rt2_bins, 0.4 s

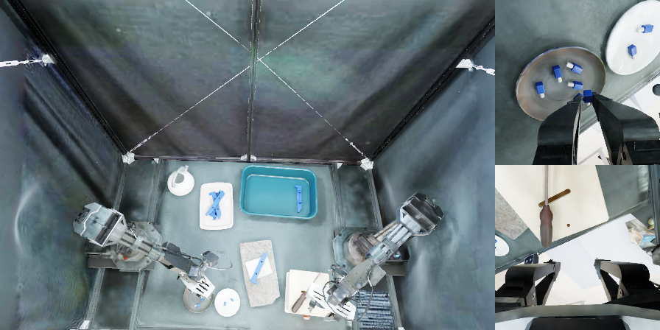R -236 -240 202, -32 17 -93, -48 -88 0, 45. L -178 169 59, -32 -19 -93, -48 -81 33, 8. Camera -219 19 1258, 45 -1 -89, 2 -100 2

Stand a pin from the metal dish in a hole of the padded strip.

0 128 128 128 128 128 128 64 142 104 136 80 110 106 249
